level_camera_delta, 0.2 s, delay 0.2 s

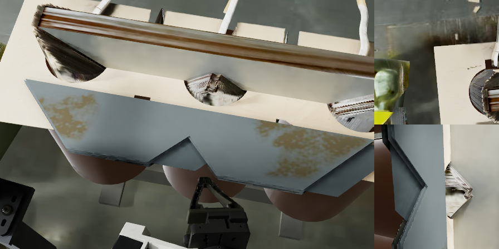R 17 610 162, -14 45 88, 13 -87 47, 61. L -299 393 476, 13 88 45, 96 0 -27, 93. Camera 705, 0 91 40, 100 0 0

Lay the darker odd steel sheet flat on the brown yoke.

R505501498497499495499
